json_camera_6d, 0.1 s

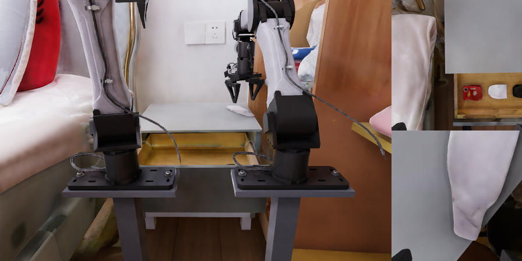R 175 -118 879, 2 93 36, 89 -18 41, 77. L -181 -279 628, 5 66 75, 100 0 -7, 92. Camera 594, -3 -94 -35
{"right": {"position": [0.175, -0.118, 0.879], "rotation": [-0.448, -0.313, 0.837, 0.894, -0.178, 0.412], "gripper": 0.077}, "left": {"position": [-0.181, -0.279, 0.628], "rotation": [0.043, -0.750, 0.660, 0.998, -0.001, -0.066], "gripper": 0.092}}

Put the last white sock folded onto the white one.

{"right": {"position": [0.180, -0.125, 0.885], "rotation": [-0.385, -0.312, 0.869, 0.923, -0.157, 0.352], "gripper": 0.078}, "left": {"position": [-0.181, -0.279, 0.628], "rotation": [0.043, -0.750, 0.660, 0.998, -0.001, -0.067], "gripper": 0.092}}
